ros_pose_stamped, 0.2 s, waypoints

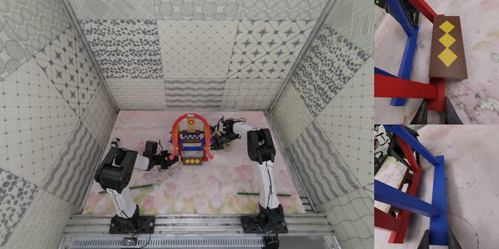R 403 -73 32, -22 88 -42, 91 3 -42, 23. L 324 113 25, 29 -81 -52, -90 -5 -43, 22. Camera -118 57 881, 64 -1 -77, 0 -100 0
right_pose: {position: {x: 0.4033, y: -0.0732, z: 0.0324}, orientation: {x: -0.661, y: -0.524, z: -0.219, w: 0.490}}
right_gripper: {position: 0.0230}
left_pose: {position: {x: 0.3236, y: 0.1132, z: 0.0250}, orientation: {x: 0.557, y: -0.670, z: 0.461, w: 0.168}}
left_gripper: {position: 0.0222}

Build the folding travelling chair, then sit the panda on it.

right_pose: {position: {x: 0.4148, y: -0.0742, z: 0.0268}, orientation: {x: -0.663, y: -0.537, z: -0.233, w: 0.467}}
right_gripper: {position: 0.0000}
left_pose: {position: {x: 0.3073, y: 0.1103, z: 0.0245}, orientation: {x: 0.565, y: -0.671, z: 0.436, w: 0.201}}
left_gripper: {position: 0.0122}
